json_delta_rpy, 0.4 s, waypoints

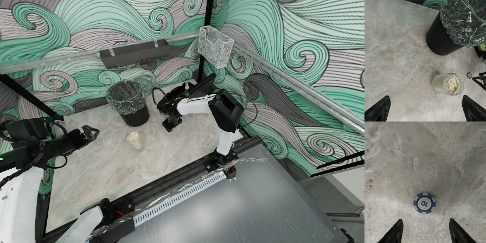R 315 -118 49, 27 9 -96, 33 -94 0, 62. L 287 263 248, 63 -30 -72, -4 -93 36, 94. Camera -119 0 720, 53 -24 -81, -42 -91 0

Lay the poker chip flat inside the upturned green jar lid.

{"right": {"position": {"x": 4.1, "y": 2.9, "z": -40.3}, "rotation": {"roll": 0.0, "pitch": 0.6, "yaw": 0.0}}, "left": {"position": {"x": 0.1, "y": 0.0, "z": 0.1}, "grip": 1.00}}
